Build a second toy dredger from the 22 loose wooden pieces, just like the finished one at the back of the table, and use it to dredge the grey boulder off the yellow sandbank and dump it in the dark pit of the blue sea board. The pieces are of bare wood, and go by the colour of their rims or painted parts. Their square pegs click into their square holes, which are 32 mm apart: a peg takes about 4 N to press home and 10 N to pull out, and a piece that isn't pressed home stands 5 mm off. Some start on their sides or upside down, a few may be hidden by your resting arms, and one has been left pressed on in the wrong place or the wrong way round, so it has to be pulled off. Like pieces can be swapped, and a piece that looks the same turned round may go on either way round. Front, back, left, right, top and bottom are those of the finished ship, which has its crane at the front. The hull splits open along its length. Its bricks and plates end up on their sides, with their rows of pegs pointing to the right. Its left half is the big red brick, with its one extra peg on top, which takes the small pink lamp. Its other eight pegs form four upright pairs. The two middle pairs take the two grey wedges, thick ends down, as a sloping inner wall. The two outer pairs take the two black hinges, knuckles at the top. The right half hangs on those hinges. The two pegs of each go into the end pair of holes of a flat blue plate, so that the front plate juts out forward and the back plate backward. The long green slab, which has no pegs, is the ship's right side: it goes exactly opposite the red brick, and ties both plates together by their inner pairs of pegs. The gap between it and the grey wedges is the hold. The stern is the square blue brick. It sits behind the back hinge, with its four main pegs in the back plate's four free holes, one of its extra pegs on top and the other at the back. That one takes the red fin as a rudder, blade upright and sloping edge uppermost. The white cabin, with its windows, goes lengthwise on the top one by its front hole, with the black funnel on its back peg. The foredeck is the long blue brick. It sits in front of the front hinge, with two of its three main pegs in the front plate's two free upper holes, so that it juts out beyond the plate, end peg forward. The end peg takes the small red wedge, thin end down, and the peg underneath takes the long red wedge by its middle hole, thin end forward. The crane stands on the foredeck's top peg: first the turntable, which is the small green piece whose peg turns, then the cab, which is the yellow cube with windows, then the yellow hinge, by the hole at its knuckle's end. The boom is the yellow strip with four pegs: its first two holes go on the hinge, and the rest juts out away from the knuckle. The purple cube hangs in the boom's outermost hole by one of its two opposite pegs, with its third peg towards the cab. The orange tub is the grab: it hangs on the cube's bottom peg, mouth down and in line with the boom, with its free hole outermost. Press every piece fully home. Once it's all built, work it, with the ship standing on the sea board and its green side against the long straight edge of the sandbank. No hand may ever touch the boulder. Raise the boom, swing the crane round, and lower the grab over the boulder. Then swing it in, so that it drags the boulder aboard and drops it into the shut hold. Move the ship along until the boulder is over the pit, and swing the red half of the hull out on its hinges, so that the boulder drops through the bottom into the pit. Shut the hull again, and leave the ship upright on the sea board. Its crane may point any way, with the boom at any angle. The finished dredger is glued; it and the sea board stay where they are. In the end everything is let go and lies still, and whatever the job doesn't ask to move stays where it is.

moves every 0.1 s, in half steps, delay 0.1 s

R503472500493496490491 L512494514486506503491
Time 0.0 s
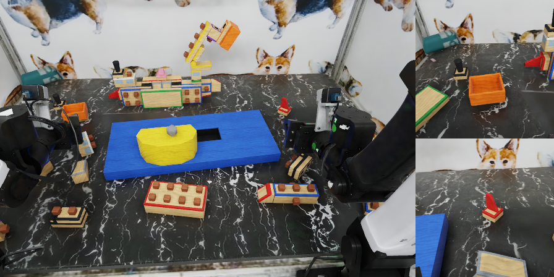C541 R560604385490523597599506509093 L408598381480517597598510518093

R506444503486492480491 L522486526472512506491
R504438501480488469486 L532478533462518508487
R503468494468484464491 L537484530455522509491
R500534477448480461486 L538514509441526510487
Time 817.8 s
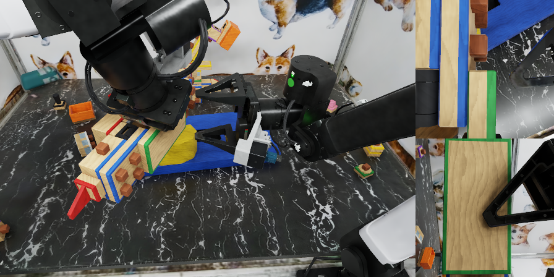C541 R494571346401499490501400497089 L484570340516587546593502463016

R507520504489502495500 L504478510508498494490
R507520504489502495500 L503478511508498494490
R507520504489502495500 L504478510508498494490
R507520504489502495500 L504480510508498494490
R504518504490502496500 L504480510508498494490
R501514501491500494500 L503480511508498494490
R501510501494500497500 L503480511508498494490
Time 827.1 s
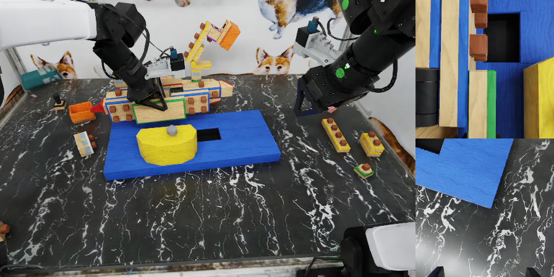C541 R548575358479589540589500546060 L474597389549586513515507401016

L512534479484506490490
L512536479483506492490
L512530481486504492490
L512524481486504492490
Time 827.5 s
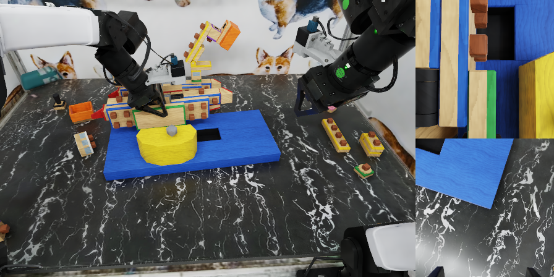C541 R548575358479589541589500546060 L474601388549587509514503401016

L512522479487504490490
L514520480487504490490
L512522479486504492490
L512516481487504490490
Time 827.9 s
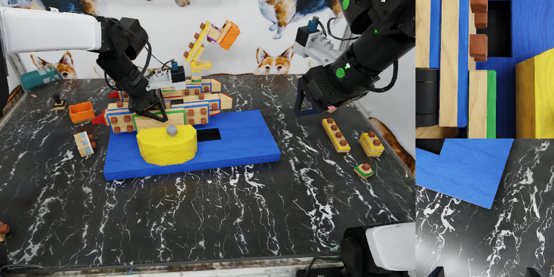C541 R548575358479589541589500546060 L474604387549587507514500401016

L514512483489504492490
L512508484490504490490
L512508484490504490490
L512508484490504490490
L512506484489504492490
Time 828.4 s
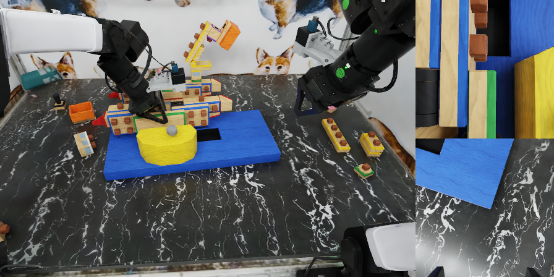C541 R548575358479589541589500546060 L474605387549587507514500401016

L512506484490504493490
L512506484490504493490
L512504484491504492490
L512504484491504492490
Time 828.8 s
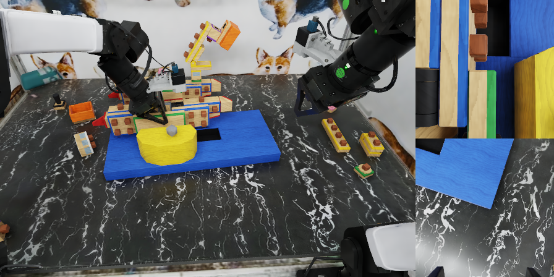C541 R548575358479589541589500546060 L474605387549587506514499401016

L512504484491504492490
L510506479489504492490
L509510473486502492490
L507510473486502495490
L505506477487502496490
L507500481490502496490
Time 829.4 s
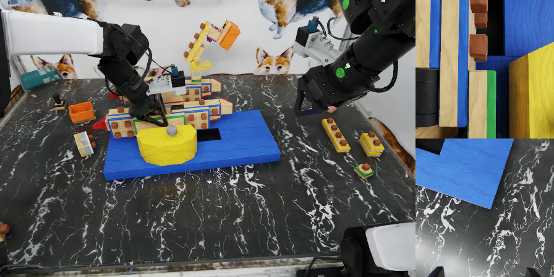C541 R548575358479589541589500546060 L474606385550587504514497401016

L508500483491502494490
L508500483490502496490
L508500483490502496490
L508500483491502494490
L508500483491502494490
L508500483491502494490
L508500483491502494490
L508500483490502496490
L507500484490502496490
L504502487491500497490
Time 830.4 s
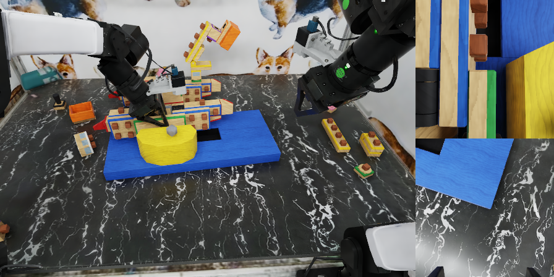C541 R548575358479589541589500546060 L474606384551586502513495401016

L504502490494500497490
L503502491
L503502491
L500500497497498500490
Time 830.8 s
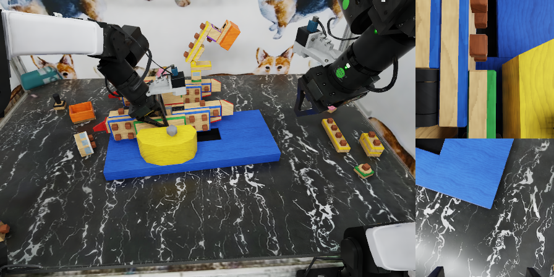C541 R548575358479589541589500546060 L474606384551586502513494401016

L496496501500498503490
L496496501
L496496501
L496496501
L496496501
L497496500
L497496500
L497496503
L497496503
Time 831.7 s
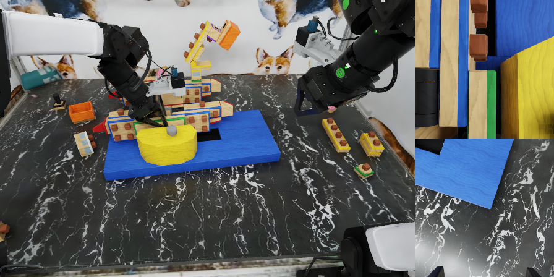C541 R548575358479589541589500546060 L474606383551586501513494401016

L497496503
L497496503
L499502501
L499508501
L497510500
L497514500
L499520499
L497520500
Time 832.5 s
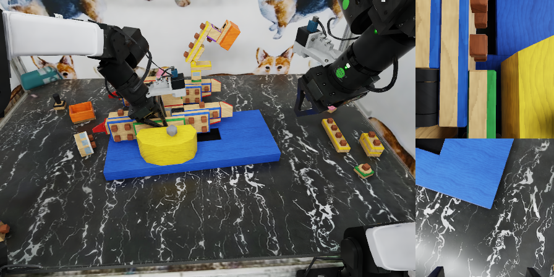C541 R548575358479589541589500546060 L474607383550586502514494401016

L499522501
L499528499
L499528499
L497532497
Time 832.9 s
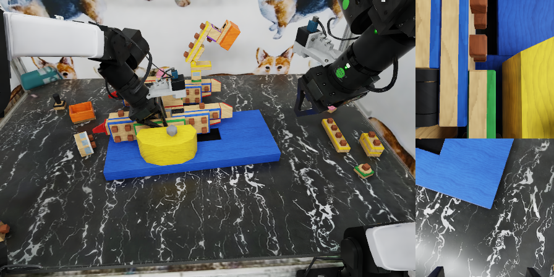C541 R548575358479589541589500546060 L474608383551586502514494401016

L496538499
L496538499
L500500500500500500490
hold
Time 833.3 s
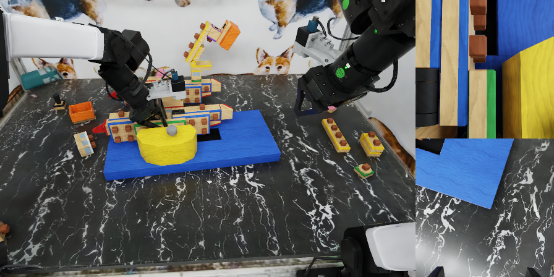C541 R548575358479589541589500546060 L474608383551586503514495401016

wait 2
L500502500500500500514
L500502500500500500505
hold
L498506493
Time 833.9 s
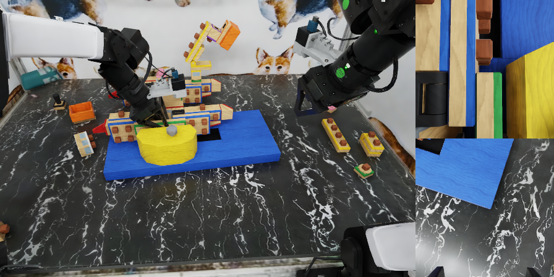C541 R548575358479589541589500546060 L475607384552586504513496401021

L497508494
L496508493
L497508494
L497508494
L497508494
L496508493
L496508493
L496508493
L497508494
L497508494
L497508494
L497508494
L497508494
L497506494
L497506494
L497508494
L497506494
L497508494
L497506494
L497508494
L497508494
L497506494
L497508494
L497508494
L497506494
L497506494
L497508494
L497508494
L497490494
L497474494
L497458494
L497446494
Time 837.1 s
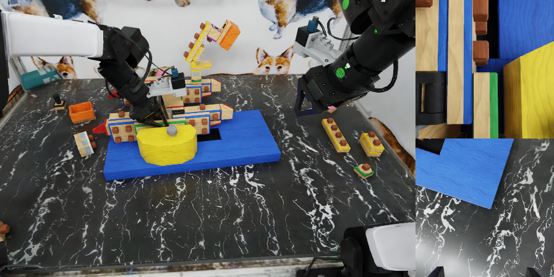C541 R548575358479589541589500546060 L475605384552586503513496401021

L493464502497498514479
L489482509496498524479
L485498519498498534485
L486510526498498537485
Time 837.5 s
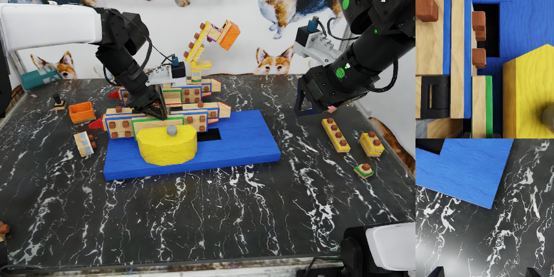C541 R548575358479589541589500546060 L473600386545589503515496401015

L488514521498500540485
L483516523498498542490
L478520520499496535490
L476524516501496528490
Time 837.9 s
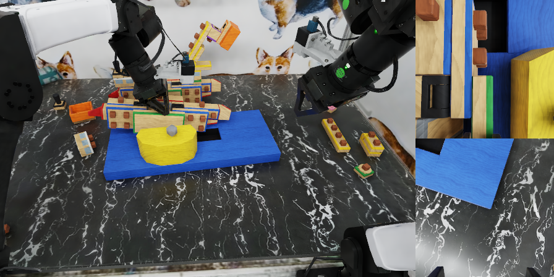C541 R548575358479589541589500546060 L476599388533594500512495401015

L475530512502494521490
L473538510502494518490
L473544510502494518490
L473544510502494518490
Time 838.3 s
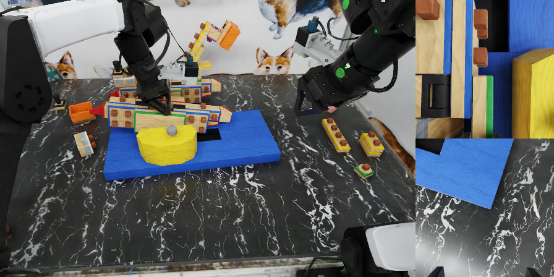C541 R548575358479589541589500546060 L475600388532595500512496401015

L478546512500494517490
L480548512502496516490
L482554510502496516490
L480556512500496514490
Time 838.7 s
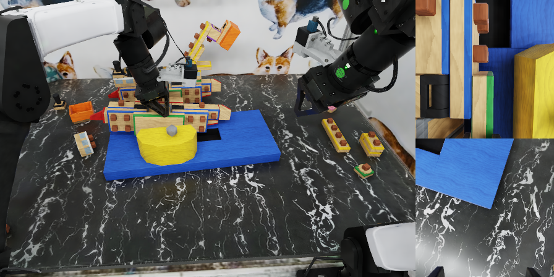C541 R548575358479589541589500546060 L474601388531595501513497401015

L483558512500496514490
L485556513500496514490
L485554513500496514490
L486554514500496514490
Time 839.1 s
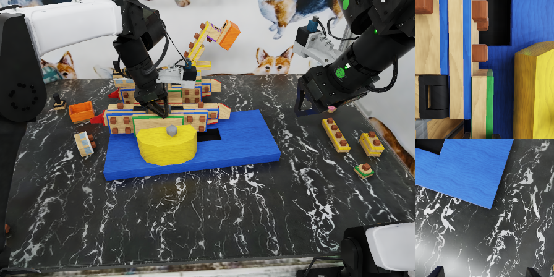C541 R548575358479589541589500546060 L474601388530595501513497401015

L486552514499496513490
L486552514499496513490
L486552514499496513490
L486552514499496513490
L486552514499496513490
L489552509499496513490
L489552503499496513490
L489552500499496513490
L489550497499496513490
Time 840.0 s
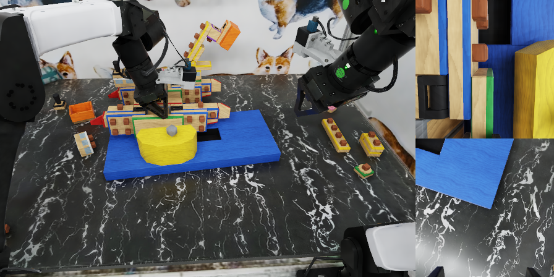C541 R548575358479589541589500546060 L474602387530595502513498401015

L490550493497494514490
L490548493497494514490
L491546489496496513490
L494544483496496513490
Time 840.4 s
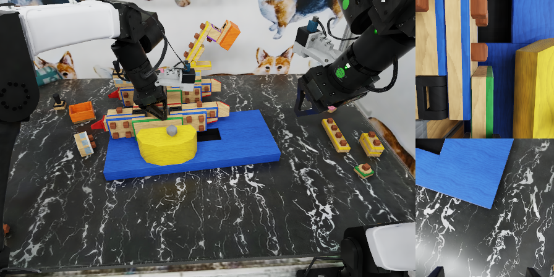C541 R548575358479589541589500546060 L473602387530595503514499401015

L494544483495498514490
L493542479495498514490
L494542475492498514490
L492542473492498514490
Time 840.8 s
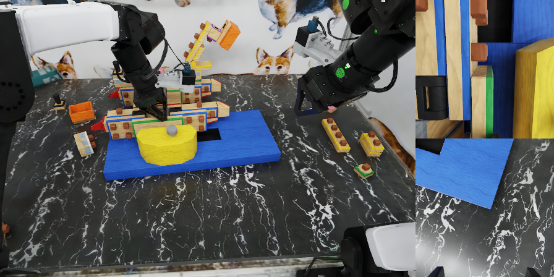C541 R548575358479589541589500546060 L473603386529595506515501401015

L494542469490498513490
L495540465490498513490
L495540465488498513490
L496540460486498512490
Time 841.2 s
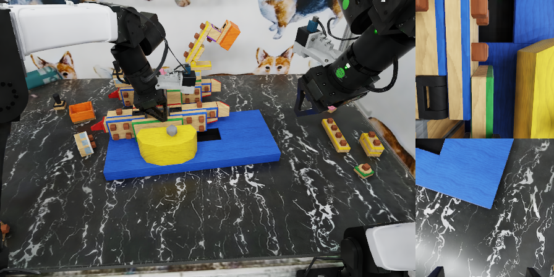C541 R548575358479589541589500546060 L473603386529595509515504401015

L498540453486500512490
L498540453486500512490
L498540453483500512490
L496540455480500512490
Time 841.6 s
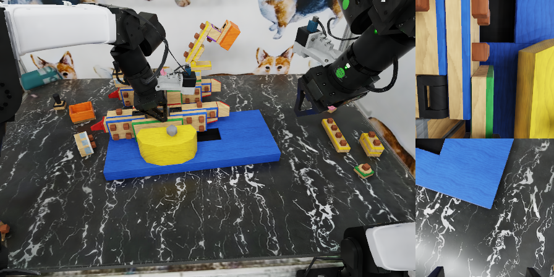C541 R548575358479589541589500546060 L474603385528595511515506401007

L498542453479500510490
L494542463482498510500
L491542466482498510500
L491542466482498510500
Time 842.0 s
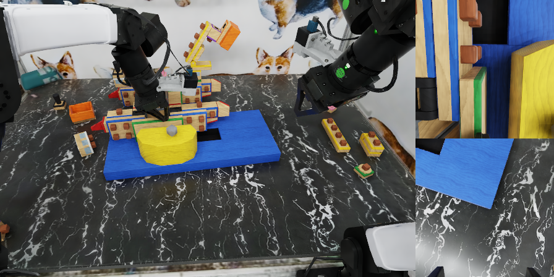C541 R548575358479589541589500546060 L474602384528595510515506401000

L491542466482500510500
L491542466482500510500
L491542466482500510500
L491542466482500510500
L491542466482500510500
L495520485492500506500
L501496501500500500500
L501486501
L500476500
L493476519497500500500
L487478540496500499500
L481494551491500497500
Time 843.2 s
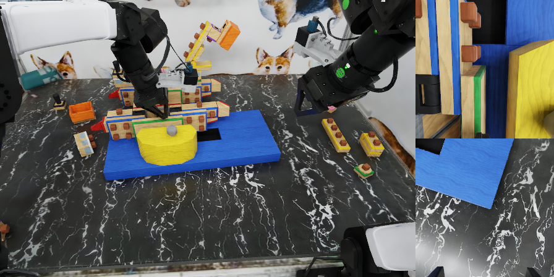C541 R548575358479589541589500546060 L475598386529595510515506401000

L471514544489500500500
L471518527487500502500
L483522509493502502500
L493520502
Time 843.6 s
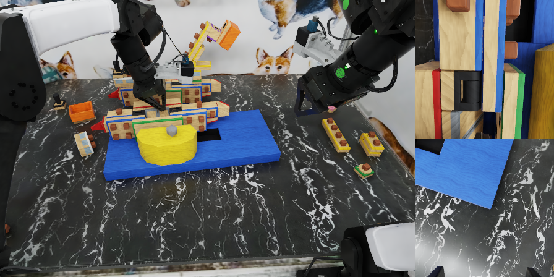C541 R548575358479589541589500546060 L472601392529596505517500401000

L497522500
L497514506
L500506511506504497500
L502506513506504497500
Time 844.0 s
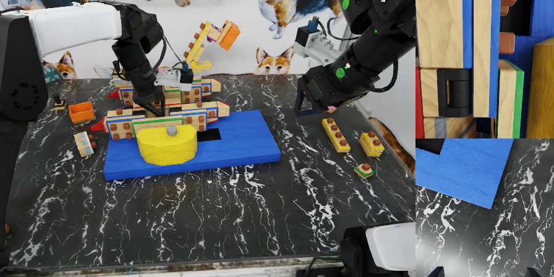C541 R548575358479589541589500546060 L471604391528596503516499401000

L500510511
L499510510
L499508510
L499504510
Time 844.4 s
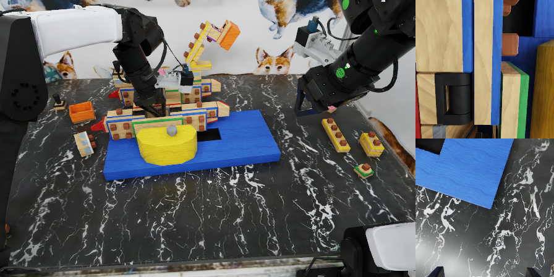C541 R548575358479589541589500546059 L471607391528596503516498401000

L500498511
L500496511
L500498508
L499498507
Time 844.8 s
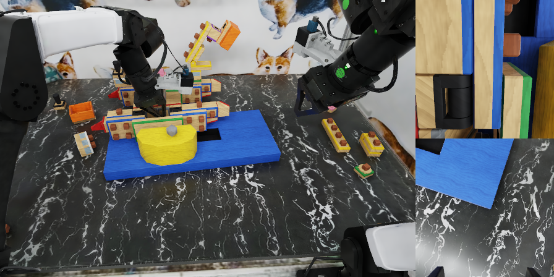C541 R548575358479589541589500546059 L471607391528596503516499401000

L499498507
L499496507
L500494508
L499494510
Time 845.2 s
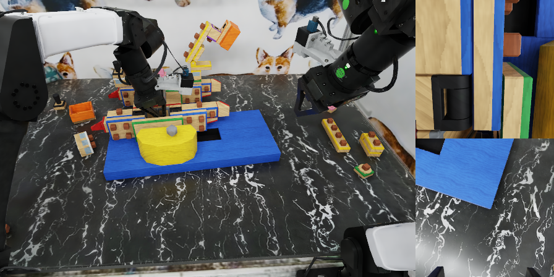C541 R548575358479589541589500546059 L471607391528596503516499401000

L500494508
L500494508
L499494510
L500494508
L500494508
L500494508
L500494508
L499494510
L499494507
L499494507
L499494507
L499494507
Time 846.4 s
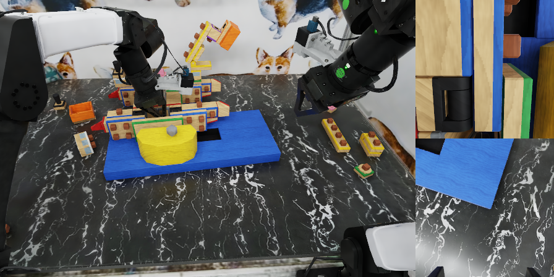C541 R548575358479589541589500546059 L472607391529596504515499401000

L499494507
L499494507
L499494507
L499494507
L499494501
L500496494
L498496493
L500494486
L503486483
L501482482
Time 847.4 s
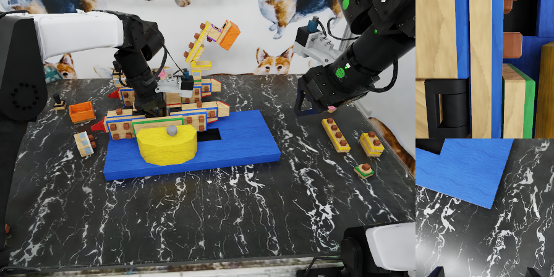C541 R548575358479589541589500546059 L471609391529596504515500401000

L501484476
L501486473
L501488473
L502490466
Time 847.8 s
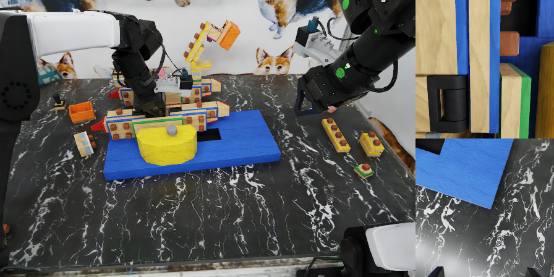C541 R548575358479589541589500546059 L471608391530595507515502401000

L502490460
L504490459494498503500
L503492456492498503500
L503494456492498503500
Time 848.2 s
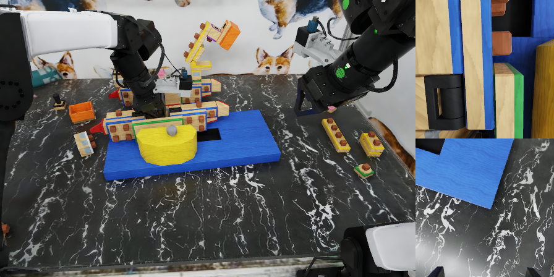C541 R548575358479589541589500546059 L472607389531595508515504401000

L503496456492498503500
L503496453492498503500
L503496450492498503500
L505498452490498504500
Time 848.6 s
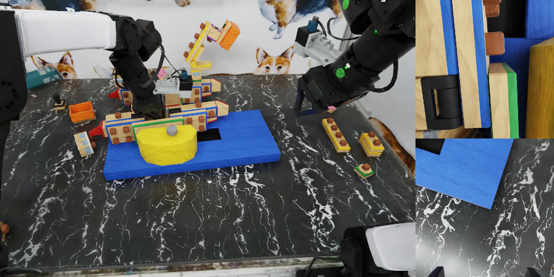C541 R548575358479589541589500546059 L472607387531595509515505401000

L503498450490498504500
L505500449489498503500
L503500450489500503500
L503500453487500504500
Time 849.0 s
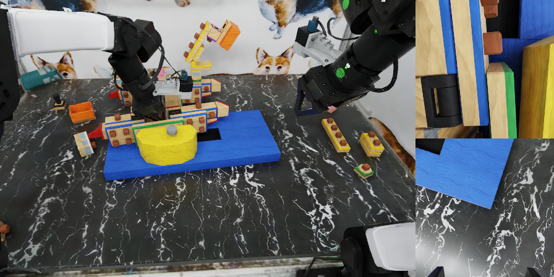C541 R548575358479589541589500546059 L472606386531595510516505401000

L502502458487500504500
L502502458487500504500
L504502459487500504500
L504502459487500504500
L504502459487500504500
L502502458487500504500
L504502459487500504500
L502502460489502503500
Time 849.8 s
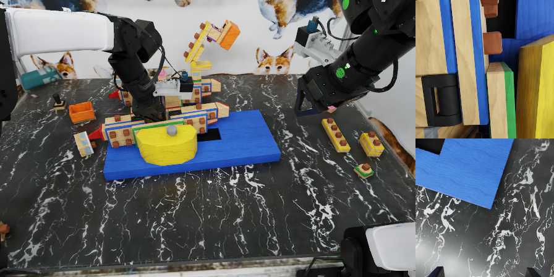C541 R548575358479589541589500546059 L472606385530595510516505401000

L501502465489502503500
L499504466489502503500
L499504466489502503500
L499504466489502503500
L499504469489502503500
L499504466489502503500
L499504466489502503500
L499504466489502503500
L501504467489502503500
L498504468489502503500
L499504469490500502500
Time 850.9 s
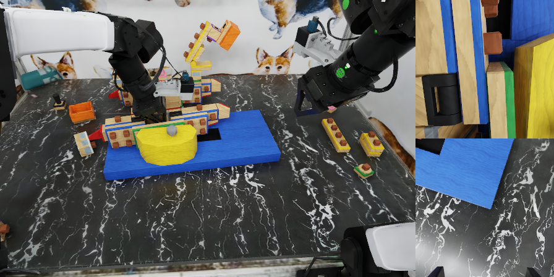C541 R548575358479589541589500546059 L473606384530595509516505401000

L498504470490500502500
L498504470489502503500
L498504470489502503500
L498504470489502503500
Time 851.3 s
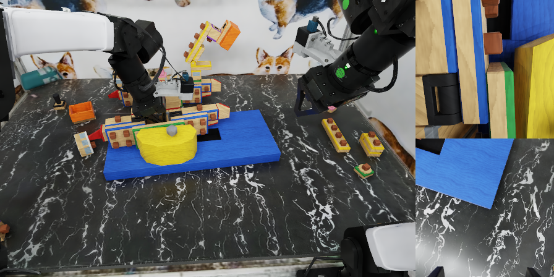C541 R548575358479589541589500546059 L473606384530595510516505401000

L499504469489502503500
L501504467489502503500
L501504465489502503500
L502504460489502503500
L504504459489502503500
L503504456489500503500
L506504453486500503500
L506504450484502502500
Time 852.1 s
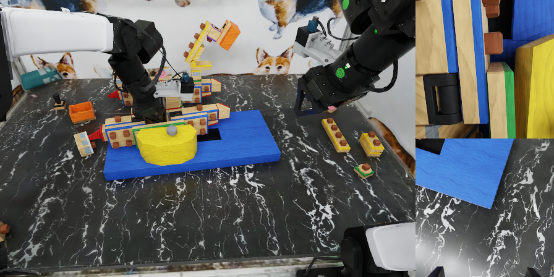C541 R548575358479589541589500546059 L473606385530595512516508402000

L509504448484502502500
L509504448483502500500
L508504449483502500500
L508504449480502500500
